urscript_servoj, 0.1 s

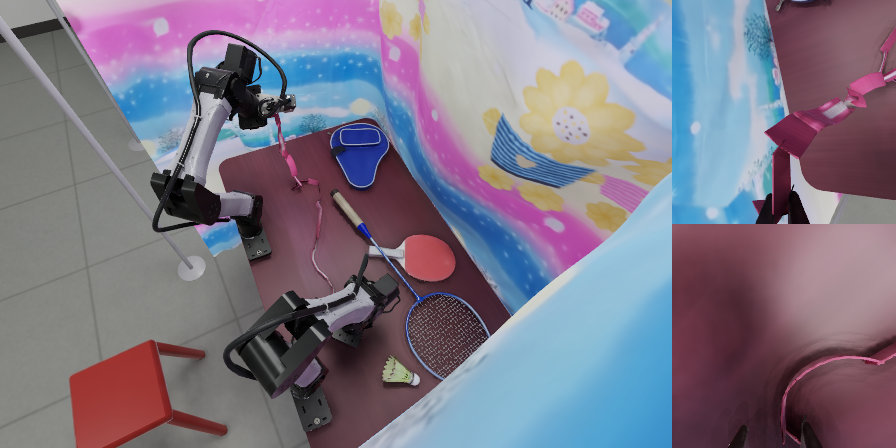R joints 19 79 33 -52 -7 -116, 136 -160 19, -16 8 -98, 69 72 -5, 26. L joints 51 53 73 -76 0 70, 128 392 284, 36 45 -82, -21 -82 -54, 6. Camera 17 -389 956, 20 49 -85, 92 -39 0
servoj([0.3379, 1.3820, 0.5833, -0.9099, -0.1272, -2.0294]) # right
rq_move(183) # right
servoj([0.8847, 0.9182, 1.2727, -1.3254, -0.0013, 1.2219]) # left
rq_move(238) # left

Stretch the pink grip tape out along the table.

servoj([0.3343, 1.3934, 0.5608, -0.8510, -0.1468, -2.0807]) # right
rq_move(182) # right
rq_move(244) # left
